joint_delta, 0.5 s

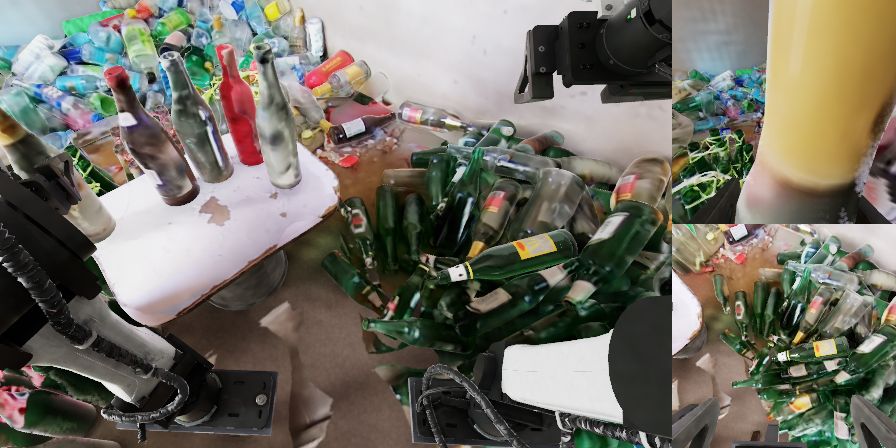R joints -12 77 99 -84 -7 -12, 276 -239 590, 49 1 -87, 3 -100 0, 94. L joints 62 86 28 47 50 4, 281 461 452, 97 21 -12, 22 -97 7, 68. Camera -83 -1 832, 58 3 -81, 4 -100 -1

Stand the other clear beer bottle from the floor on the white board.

L504532491530504495459
